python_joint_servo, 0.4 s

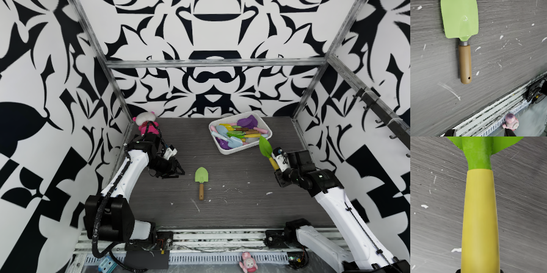R joints 13 52 53 -60 5 -11, 228 -268 185, 53 3 -85, 33 -93 17, 24. L joints -6 81 67 -72 39 -6, 236 176 172, -1 -63 -77, 0 -77 63, 38. Camera -120 64 884, 63 -1 -78, -1 -100 0
right.servo_j([0.222, 0.901, 0.926, -1.042, 0.085, -0.191])
right.gripper.move(0.024)
left.servo_j([-0.097, 1.413, 1.167, -1.248, 0.689, -0.108])
left.gripper.move(0.038)

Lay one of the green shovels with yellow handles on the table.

right.servo_j([0.288, 0.827, 0.470, -0.747, 0.144, 0.244])
right.gripper.move(0.000)
